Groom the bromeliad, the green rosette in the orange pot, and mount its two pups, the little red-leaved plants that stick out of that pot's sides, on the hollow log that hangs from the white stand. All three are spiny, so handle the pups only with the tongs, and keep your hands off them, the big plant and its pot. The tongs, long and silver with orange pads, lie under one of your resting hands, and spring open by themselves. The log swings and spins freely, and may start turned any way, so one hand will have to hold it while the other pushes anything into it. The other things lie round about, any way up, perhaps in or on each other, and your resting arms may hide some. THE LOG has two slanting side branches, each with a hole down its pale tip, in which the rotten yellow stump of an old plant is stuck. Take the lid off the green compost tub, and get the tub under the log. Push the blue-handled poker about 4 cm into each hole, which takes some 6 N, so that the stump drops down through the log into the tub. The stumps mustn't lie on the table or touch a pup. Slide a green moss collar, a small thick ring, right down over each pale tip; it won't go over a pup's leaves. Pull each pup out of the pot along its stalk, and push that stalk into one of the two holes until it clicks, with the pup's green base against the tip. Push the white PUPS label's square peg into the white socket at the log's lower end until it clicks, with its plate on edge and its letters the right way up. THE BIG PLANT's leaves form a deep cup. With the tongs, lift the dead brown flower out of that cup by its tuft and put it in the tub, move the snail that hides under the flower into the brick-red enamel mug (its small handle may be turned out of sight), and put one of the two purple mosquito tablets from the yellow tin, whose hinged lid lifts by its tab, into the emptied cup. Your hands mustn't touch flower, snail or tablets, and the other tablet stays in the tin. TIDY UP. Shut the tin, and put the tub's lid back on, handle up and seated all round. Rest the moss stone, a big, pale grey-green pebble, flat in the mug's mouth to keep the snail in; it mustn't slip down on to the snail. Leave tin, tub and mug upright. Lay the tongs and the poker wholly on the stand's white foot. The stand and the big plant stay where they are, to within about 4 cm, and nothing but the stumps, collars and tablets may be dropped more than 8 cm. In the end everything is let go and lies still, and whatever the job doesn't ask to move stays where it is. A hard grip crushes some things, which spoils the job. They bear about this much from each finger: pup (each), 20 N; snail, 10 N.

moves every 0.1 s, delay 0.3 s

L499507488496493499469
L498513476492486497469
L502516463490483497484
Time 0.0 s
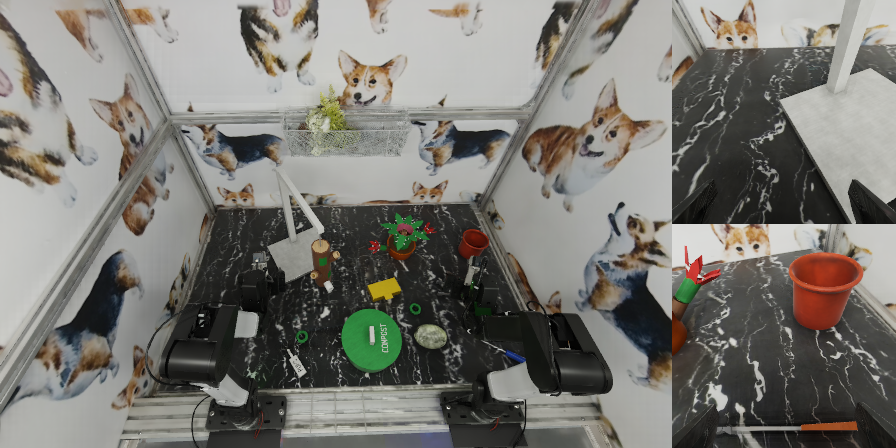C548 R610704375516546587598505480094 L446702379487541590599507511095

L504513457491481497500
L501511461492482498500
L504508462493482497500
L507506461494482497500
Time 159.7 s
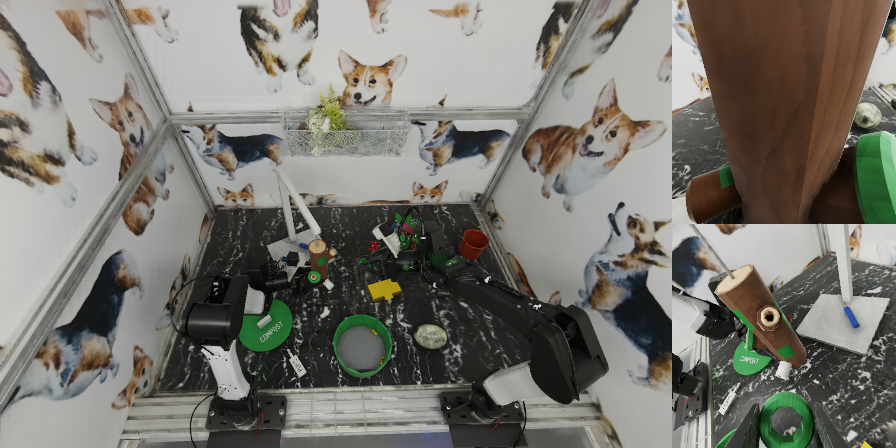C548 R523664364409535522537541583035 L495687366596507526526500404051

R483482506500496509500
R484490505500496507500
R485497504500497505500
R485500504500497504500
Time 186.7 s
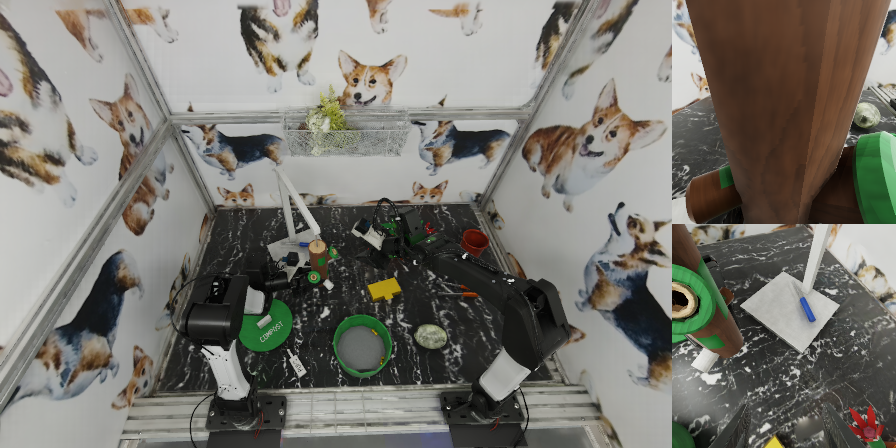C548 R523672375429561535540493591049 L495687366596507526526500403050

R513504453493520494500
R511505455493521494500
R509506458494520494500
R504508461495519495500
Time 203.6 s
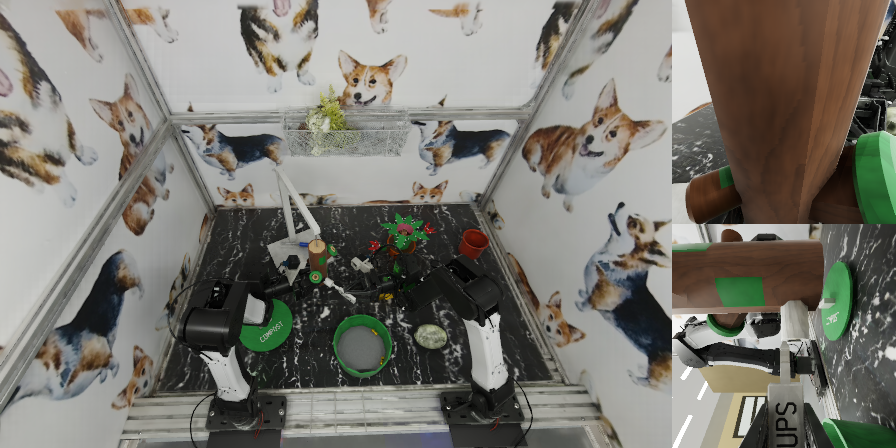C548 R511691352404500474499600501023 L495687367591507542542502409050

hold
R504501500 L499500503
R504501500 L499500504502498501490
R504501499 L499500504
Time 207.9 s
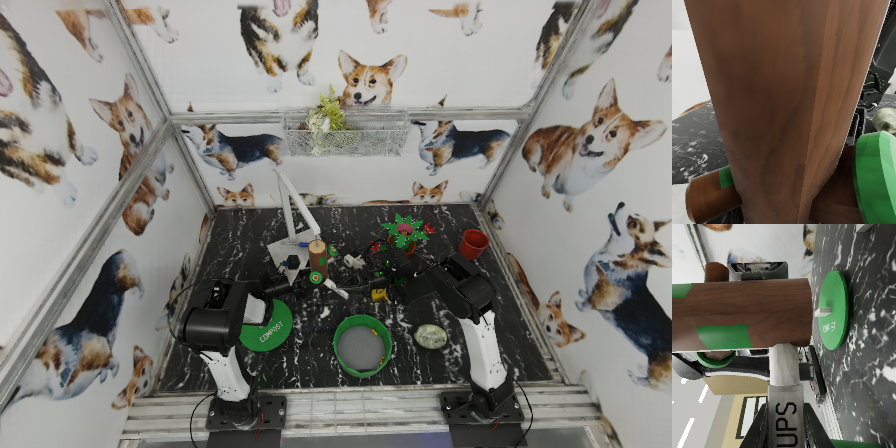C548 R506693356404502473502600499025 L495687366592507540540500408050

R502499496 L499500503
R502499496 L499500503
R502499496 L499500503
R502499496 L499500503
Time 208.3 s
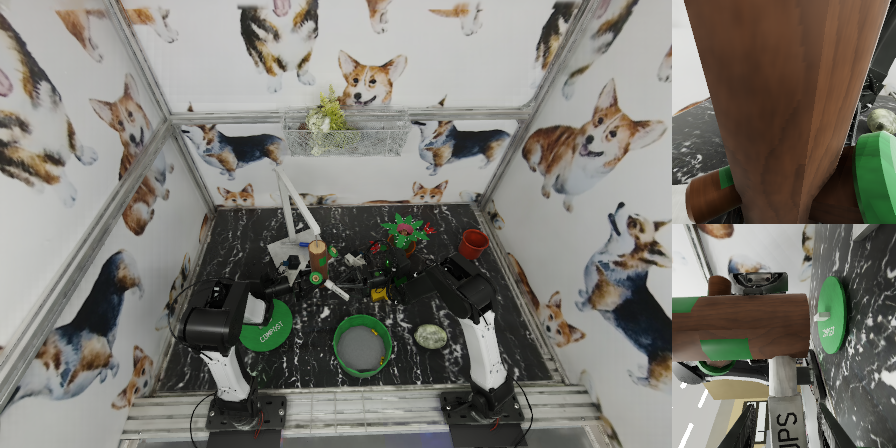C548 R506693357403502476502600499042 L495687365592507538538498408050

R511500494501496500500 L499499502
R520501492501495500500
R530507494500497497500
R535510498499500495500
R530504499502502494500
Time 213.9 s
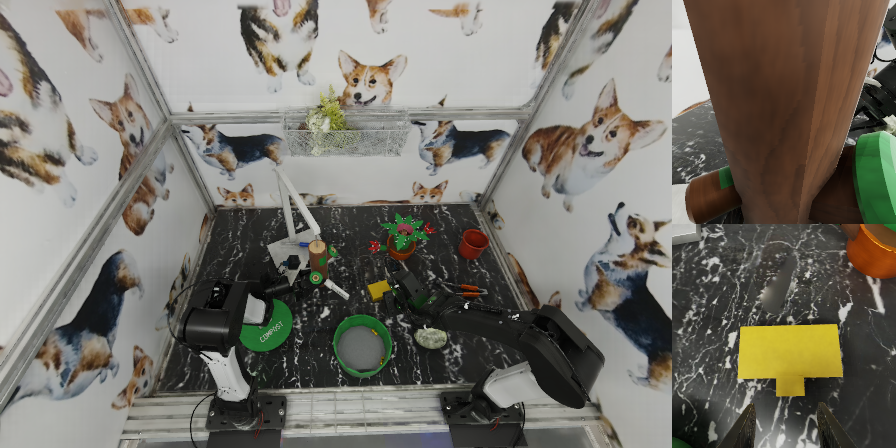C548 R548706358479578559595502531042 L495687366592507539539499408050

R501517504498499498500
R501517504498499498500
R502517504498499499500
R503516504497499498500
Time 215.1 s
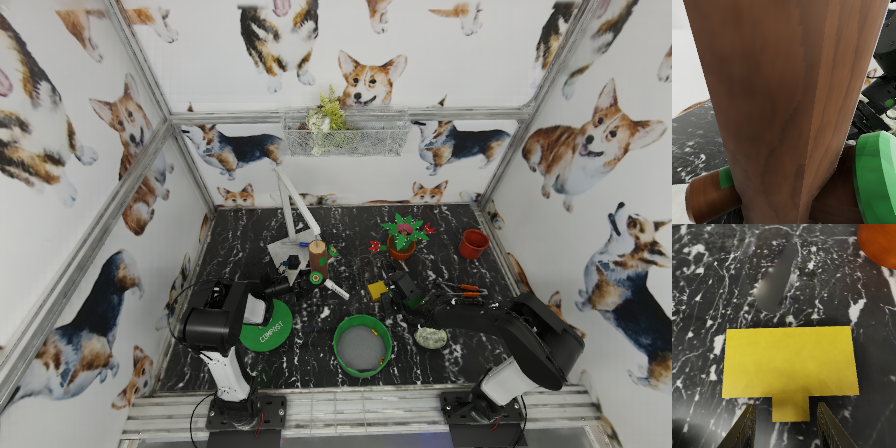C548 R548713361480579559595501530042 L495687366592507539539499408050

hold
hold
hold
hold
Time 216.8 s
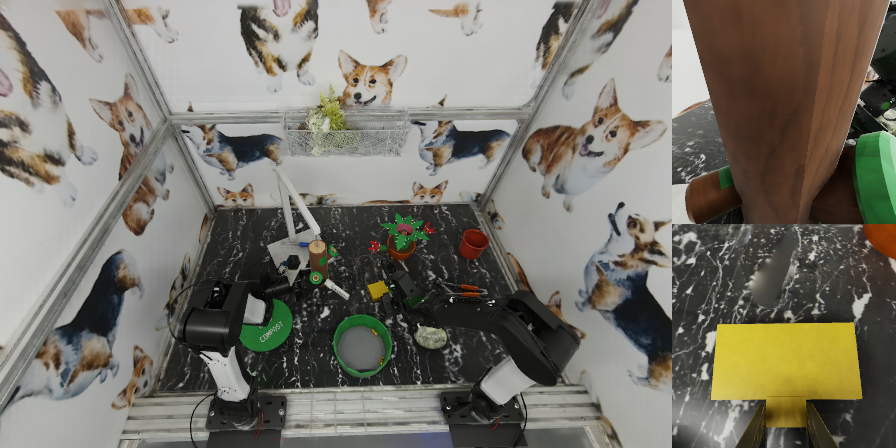C548 R548715361480580557595501531026 L495687366592507539539499408050

hold
R503502493493499496500
R507505486486499493500
R507501486481499492500
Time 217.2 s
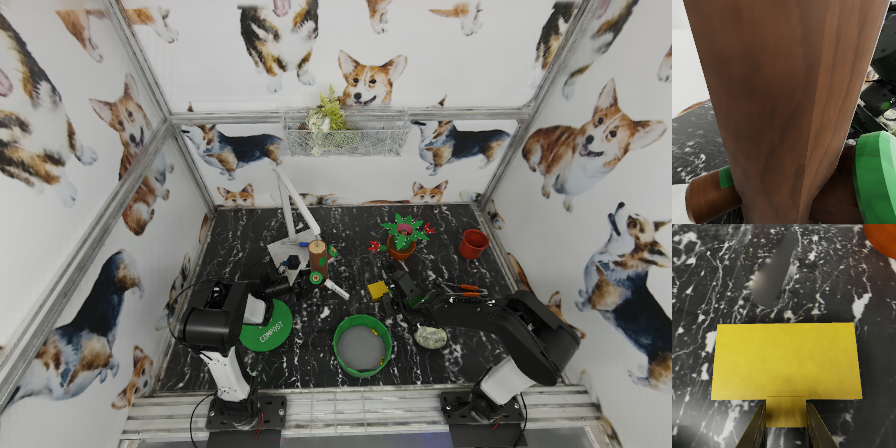C548 R548715361480580557595501531026 L495687366592507539539499408050

R507499487479499492500
R507498487479499492500
R507497487479499491500
R506497487479499491500
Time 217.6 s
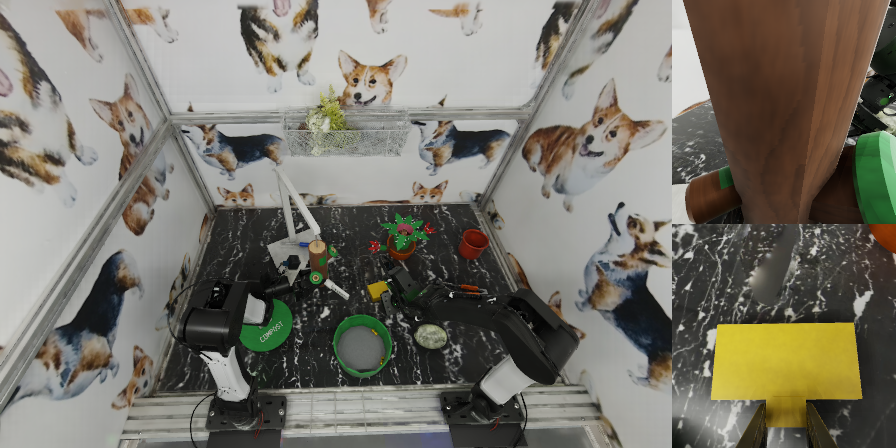C548 R548714361483585550595501531026 L495687366592507539539499408050

R506496488478499491500
R507495488478499492500
R508494487478499492500
R508494486479500492500
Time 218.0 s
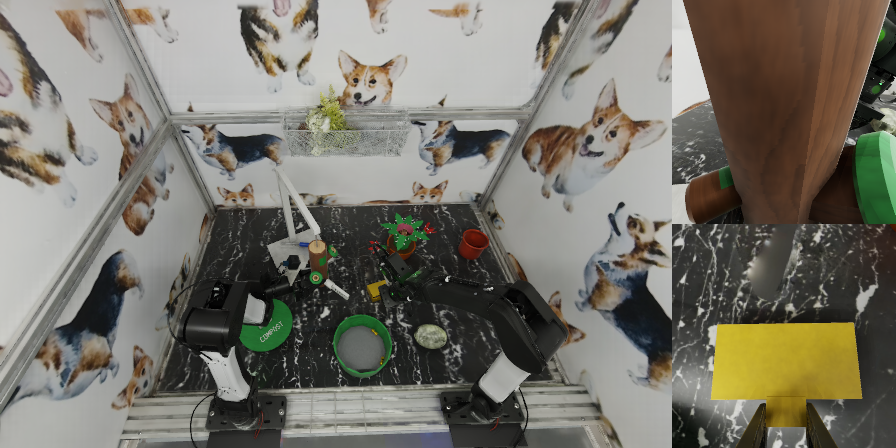C548 R548711362487593535595501531026 L495687366592507539539499408050

R508493486478500492500
R507493488479500492500
R507492490479500492500
R506494491483500494500
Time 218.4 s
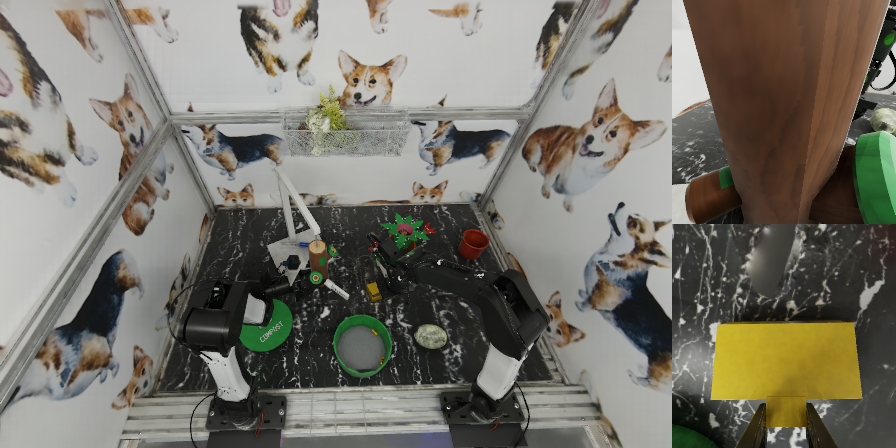C548 R547709363492598520595501531026 L495687366592507539539500408050

R505495492487499495500
R505496492491499496500
R504496495492500497500
R503496497493500497500
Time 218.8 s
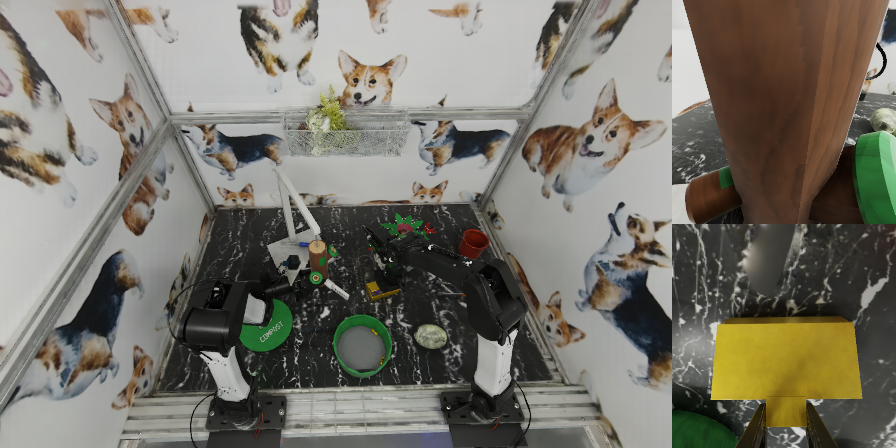C548 R547707364497600506595501531026 L495687366592507539539500408050

R502496497494500497500
R503497495495500498500
R504497494496500498500
R504497494496500498500
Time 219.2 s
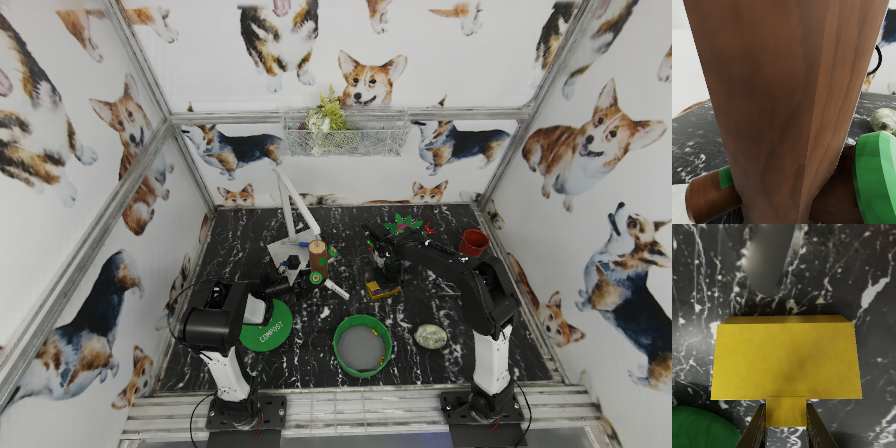C548 R546706365499600502595501531026 L495687366592507539539500408050

R504497494497500498500
R503497495497500498500
R503498495497500499500
R503498496
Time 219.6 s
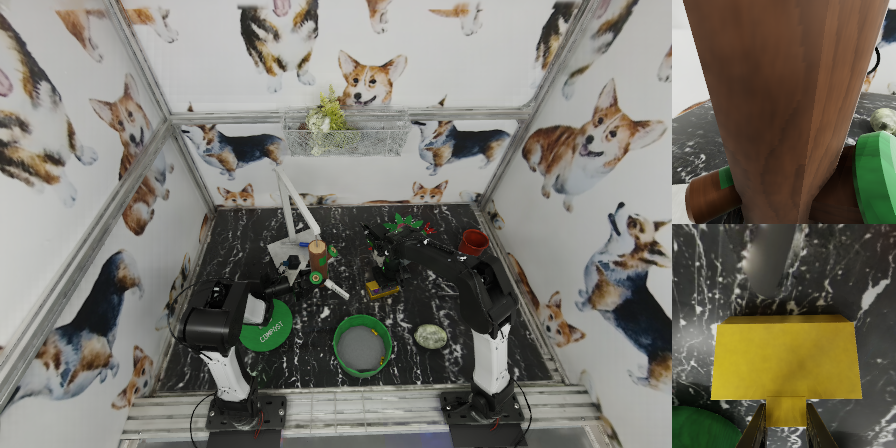C548 R546706365499600501595501531026 L495687366592507539539500408050

R502499498
hold
hold
hold
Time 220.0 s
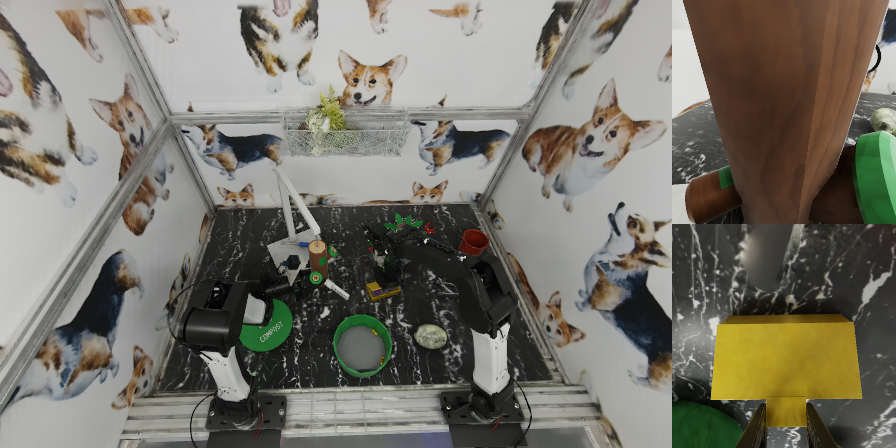C548 R547706364500600499595501531026 L495687366592507539539500408050

hold
R499500501501500500518
R499500501501500500518
R499500500501500500510
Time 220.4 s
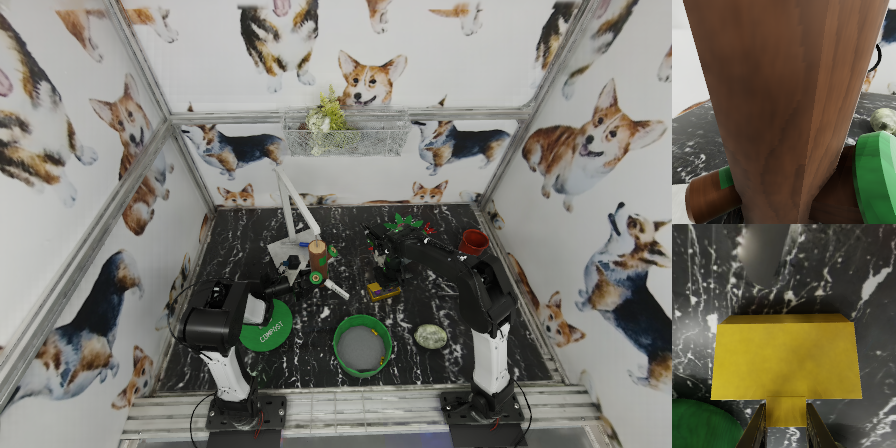C548 R547706364500600498595501531026 L495687366592507539539500408050

hold
hold
hold
hold
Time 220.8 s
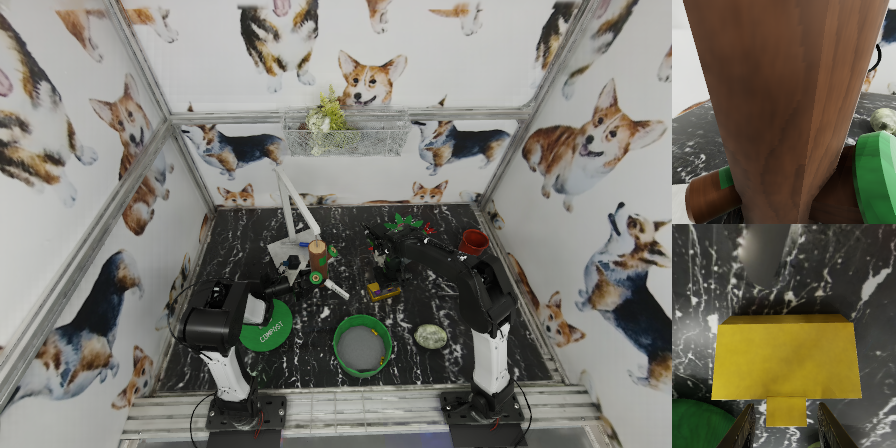C548 R547706364500600498595501531043 L495687366592507539539500408050

hold
R498499508508500502500
R494498516516501505500
R495496514521501507500
R494489515525502508500
R493485515527502509500
R491484515527501510500
R491486514527501510500
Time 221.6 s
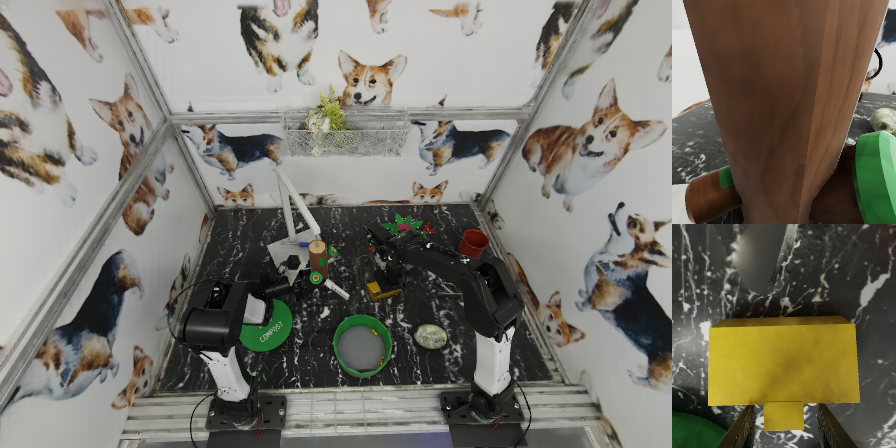C548 R548708364498600506595500530043 L495687366592507539539500408050

R491486514526501510500
R490485514527502510500
R490483515527502510500
R490481514528502511500
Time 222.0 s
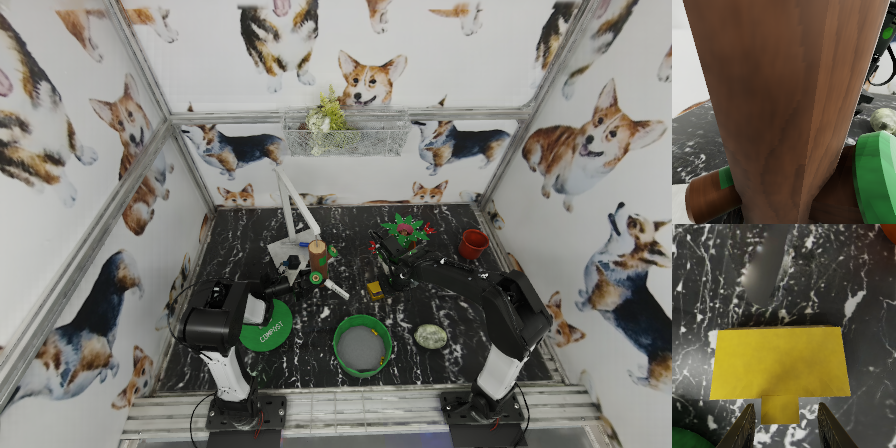C548 R549707365491596527595500531043 L495687366592507539539500408050

R490480515528501511500
R491479515529502511500
R490477515529501512500
R490476515529501512500
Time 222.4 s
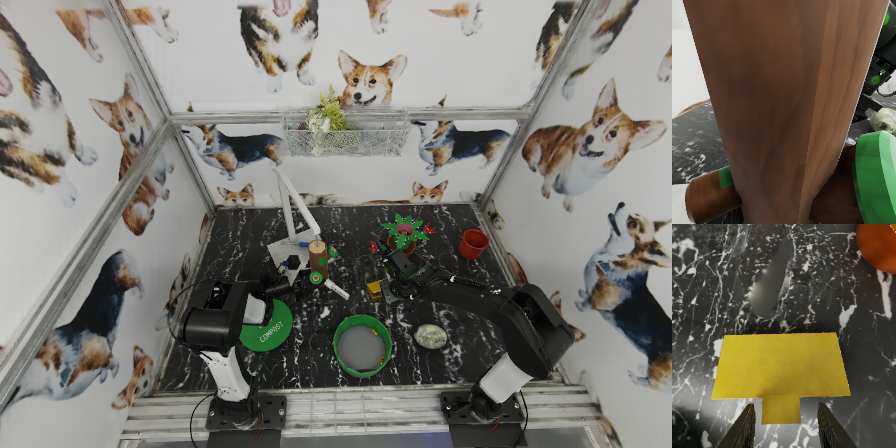C548 R548707364485588545595500531043 L495687366592507539539500408050

R490474515530501512500
R490471515531501513500
R490470513531501513500
R492471512530501513500
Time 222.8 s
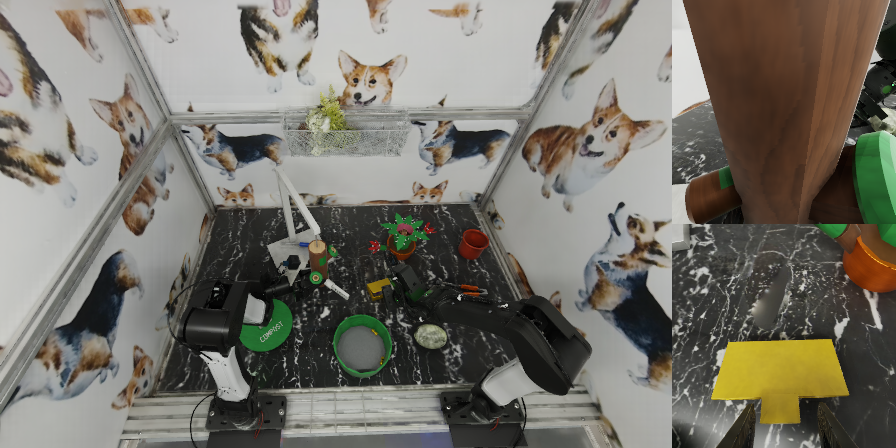C548 R549707364480576562595500530043 L495687366592507539539500408050

R492472510529501513500
R494477508523501510500
R494482506516501507500
R495486505512501505500
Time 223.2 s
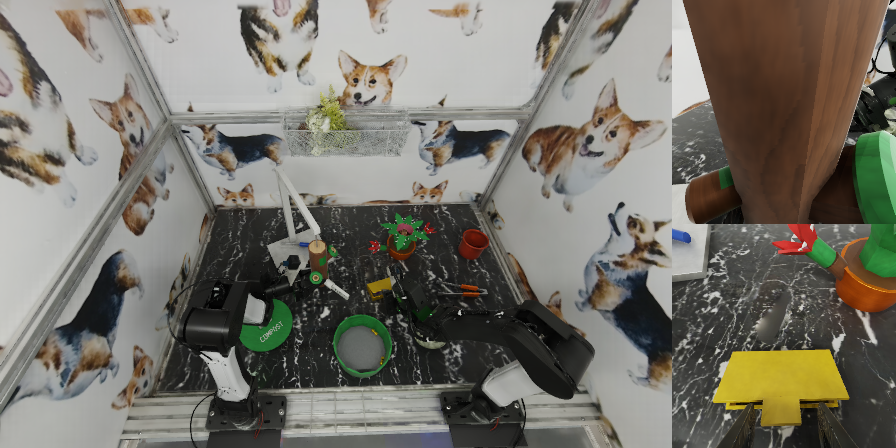C548 R549706364475560576595500531043 L495687366592507539539500408050

R497490503509500504500
R499497500506500503500
R500500499505500502500
R499498499505500502500
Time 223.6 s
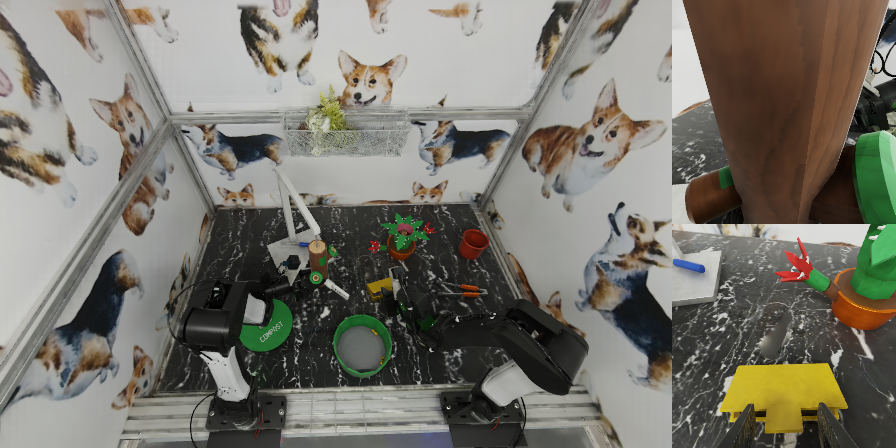C548 R548704365473549583595501531043 L495687366592507539539500408050

R498496500505500502500
R497493501505500502500
R497492501505500502500
R498493501504500502500
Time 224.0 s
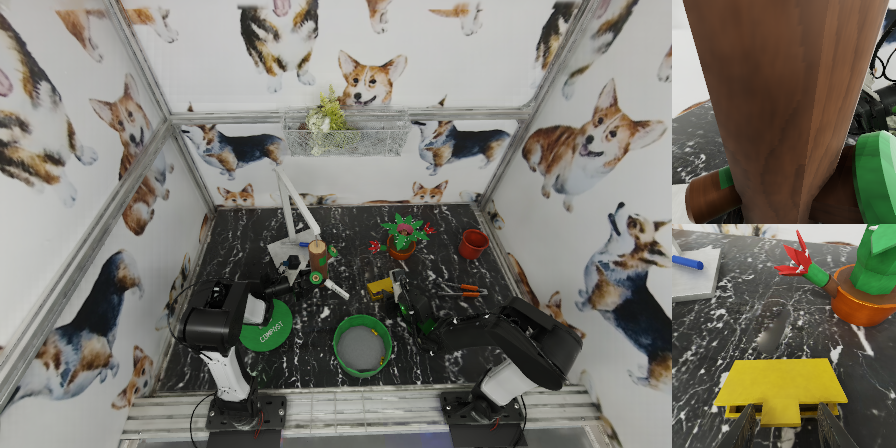C548 R549706364473548583595500531043 L495687366592507539539500408050

R498494501504500502500
R498495501503500502500
R498497501
R499498500
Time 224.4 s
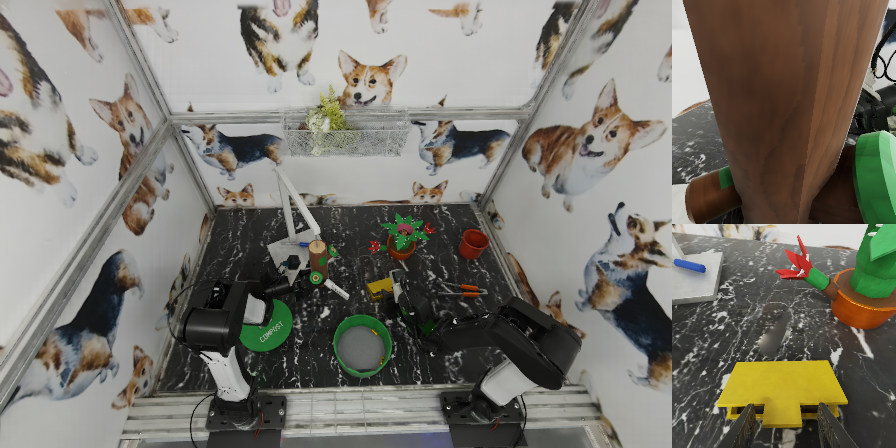C548 R548706364472546584595500531043 L495687366592507539539500408050

hold
hold
hold
hold
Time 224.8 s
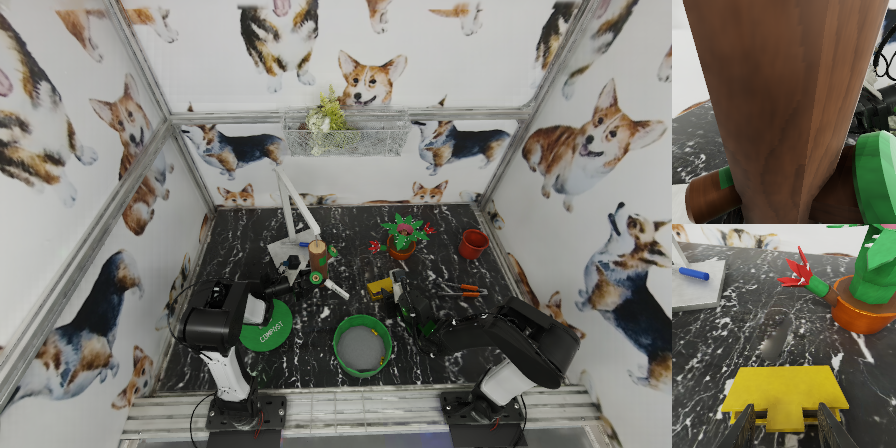C548 R548704364472544585595501531043 L495687366592507539539500408050

R500500500499500500495
R500501500499500500495
R500501500499500500494
R500500500500500500494
R500500500500500499494
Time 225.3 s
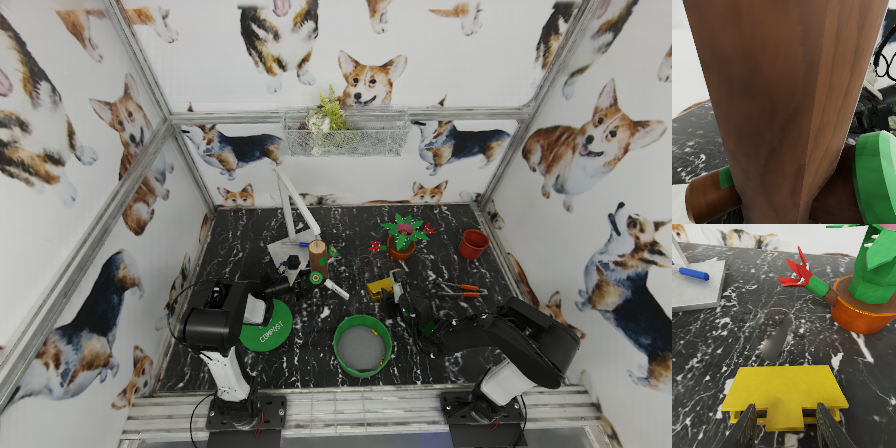C548 R548704364472543585595501531039 L495687366592507539539500408050

R500500500500500500494
R500501500500500500494
R500500500500500500494
R500500500500500500494
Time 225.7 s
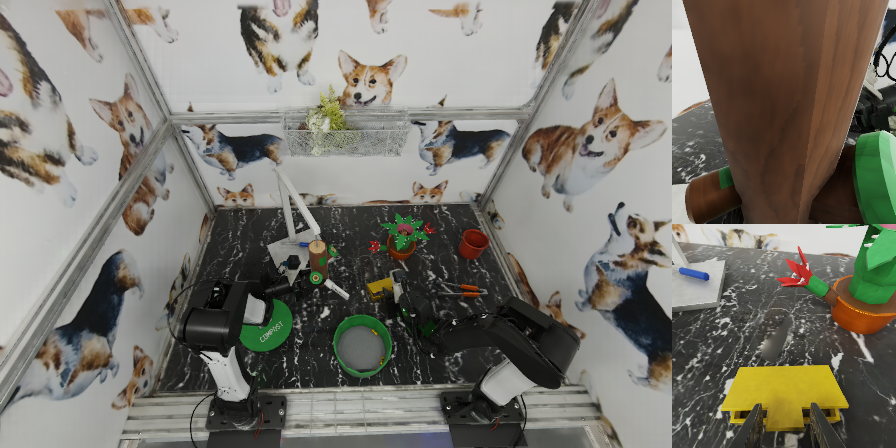C548 R548704364472543585595501531031 L495687366592507539539500408050

R500501500500500500494
R500500500500500500495
R500500500500500500495
R500501500500500500507
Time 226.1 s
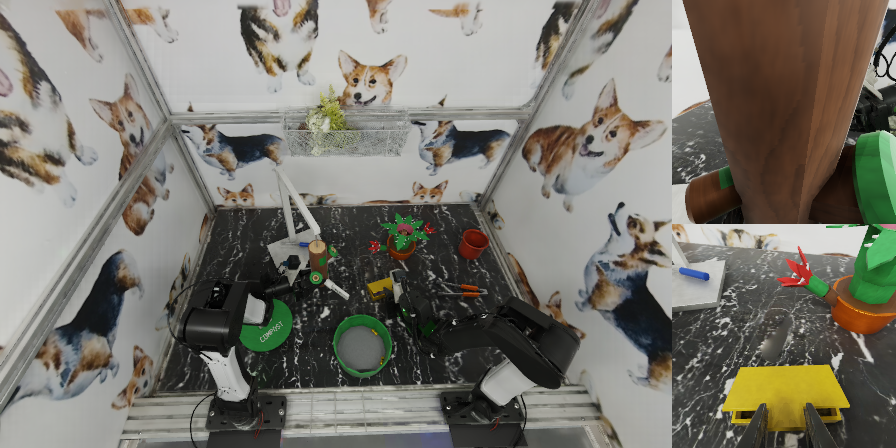C548 R548704364472543585595501531025 L495687366592507539539500408050

hold
R502507497492500496500
R505514494485500493500
R504511495482499492500
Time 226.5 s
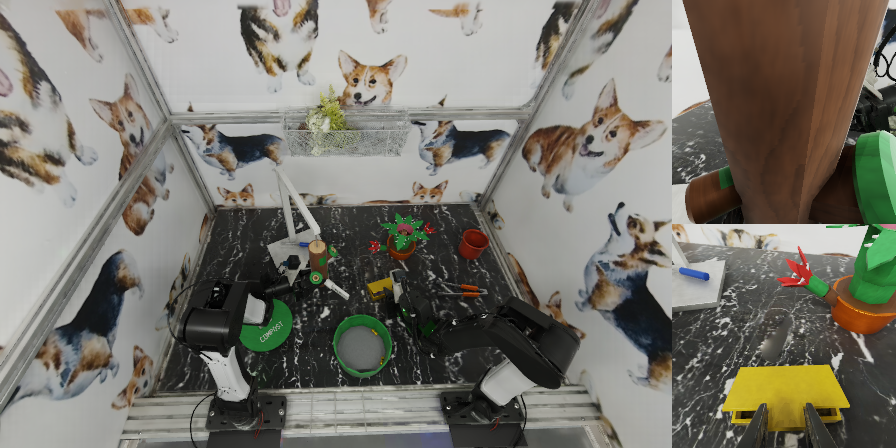C548 R548704364472543585595501531025 L495687366592507539539500408050

R504510495480499492500
R504509495480499492500
R504508494480499493500
R505508493479498493500
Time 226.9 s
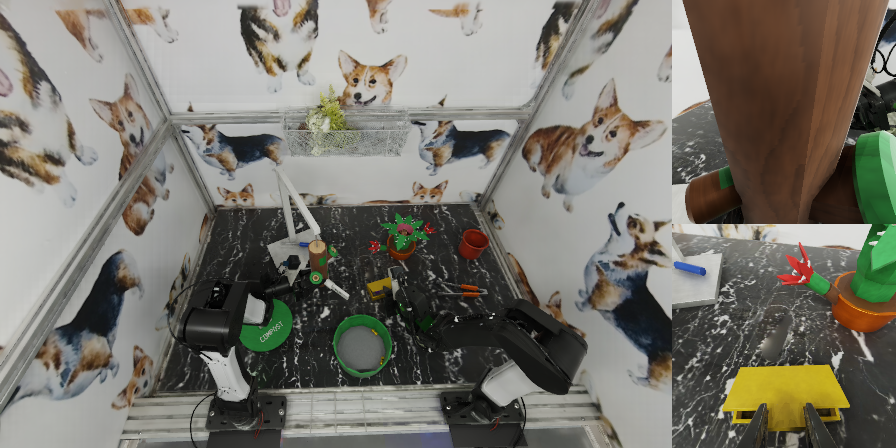C548 R547704365474550583595500530025 L495687366592507539539500408050

R505508493479498493500
R505507493479498493500
R505507493479499493500
R505506494479499493500
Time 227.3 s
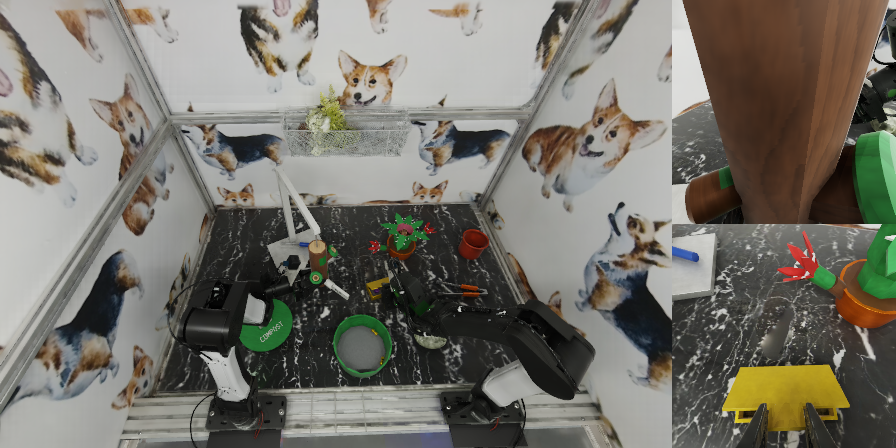C548 R546702367476562575595500531025 L495687366592507539539500408050

R505506495479500493500
R505506495480500494500
R505506495480500494500
R505506495480500494500
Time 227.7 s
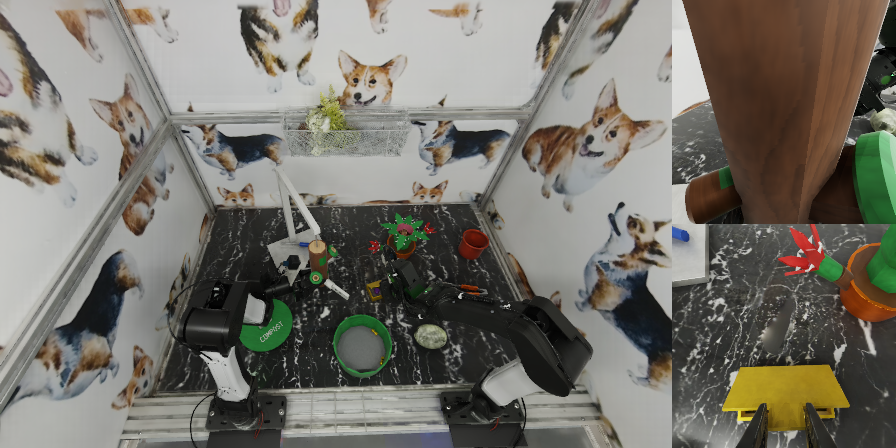C548 R546701368479573565595500531025 L495687366592507539539500408050

R505505495480500494500
R506505494480500494500
R506505494480500494500
R506505494479500494500
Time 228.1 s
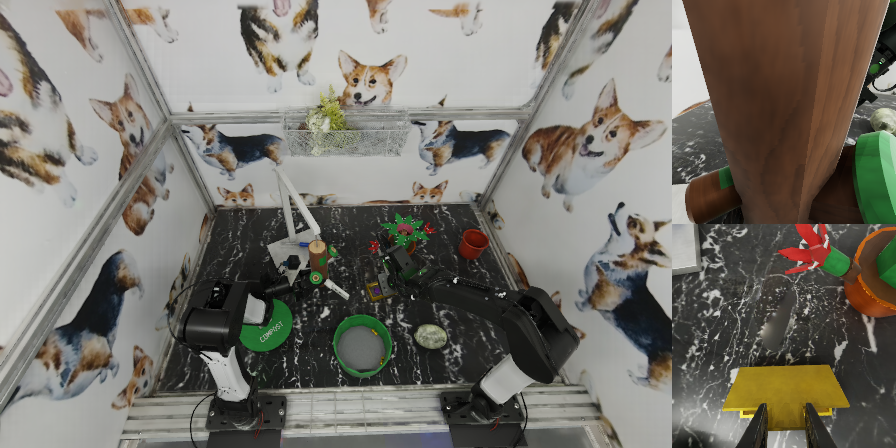C548 R545700370482583554595500532025 L495687366592507539539500408050

R506505494479500494500
R506505493479500494500
R506505492479500494500
R507504492479500494500
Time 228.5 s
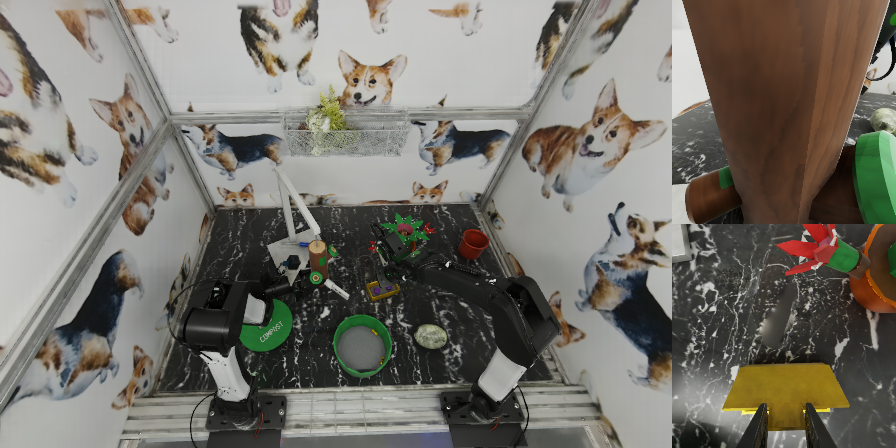C548 R544699373487590541595500531025 L495687366592507539539500408050

R507504492479500494500
R506504493480500494500
R506504494480500494500
R507504492484500496500
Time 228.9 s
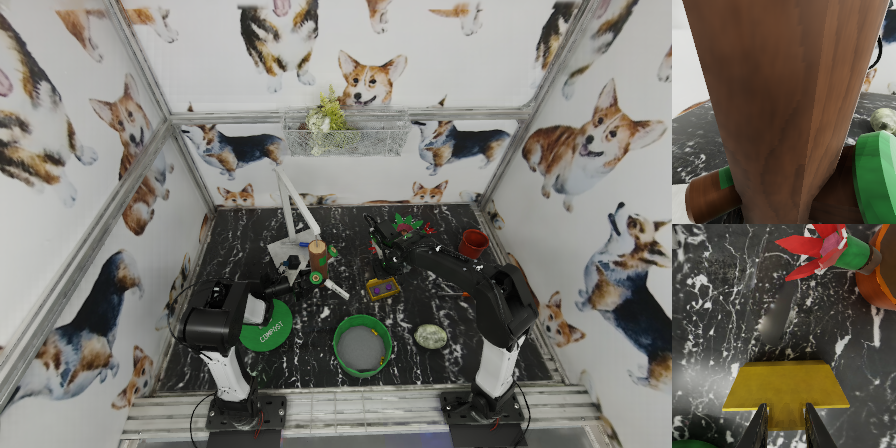C548 R543699375491596528595500531025 L495687366592507539539500408050

R506504492488500497500
R505503494491500498500
R504503497491501498500
R504502499491501498500
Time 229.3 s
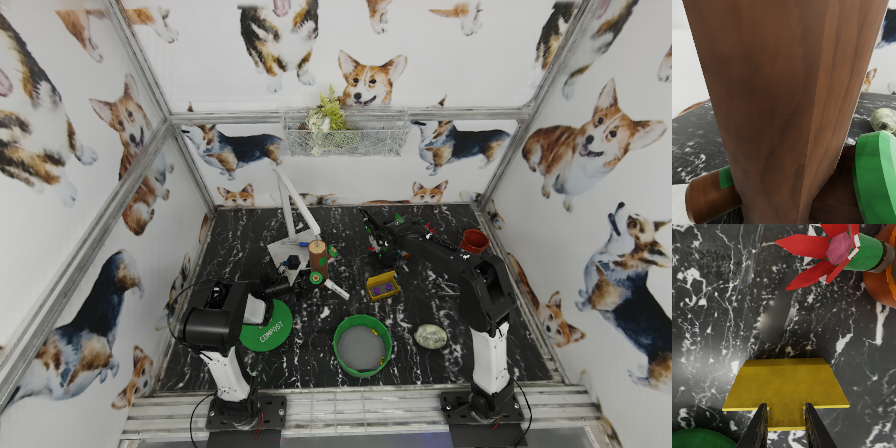C548 R543699377495598517595499531025 L495687366592507539539500408050

R503502500493501499500
R503502499494501500500
R503502498495501500500
R504502497496500500500
